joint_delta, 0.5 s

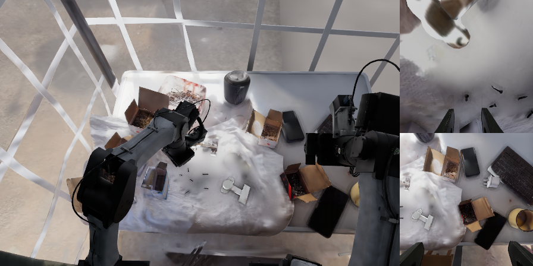R joints -14 77 97 -84 -5 -11, 272 -301 303, 45 -2 -89, -2 -100 1, 92. L joints -27 120 90 -61 0 21, 349 74 39, -1 1 -100, -75 -67 0, 31. Camera -6 -19 903, 47 2 -88, 2 -100 -2

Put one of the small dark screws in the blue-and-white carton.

L502501485516502502499
